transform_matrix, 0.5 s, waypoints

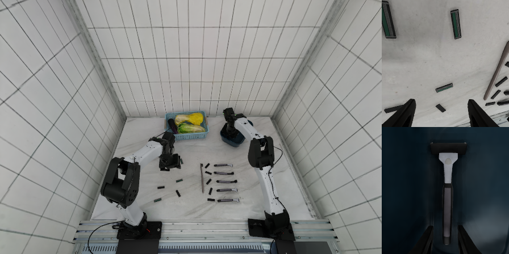R 554 -198 25, 30 -9 -95, -55 -83 -10, 31. L 285 159 74, -1 -26 -97, 5 -96 26, 62. Camera -118 61 892, 65 0 -76, 0 -100 -1
right matrix: 0.780 -0.548 0.304 0.554 -0.549 -0.831 -0.089 -0.198 0.301 -0.097 -0.949 0.025; gripper: 0.031
left matrix: 0.999 0.048 -0.012 0.285 0.043 -0.964 -0.261 0.159 -0.024 0.260 -0.965 0.074; gripper: 0.062

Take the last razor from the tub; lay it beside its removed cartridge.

right matrix: 0.780 -0.550 0.299 0.554 -0.549 -0.830 -0.096 -0.200 0.301 -0.090 -0.949 0.021
left matrix: 0.999 0.043 -0.012 0.285 0.038 -0.964 -0.263 0.158 -0.023 0.262 -0.965 0.074
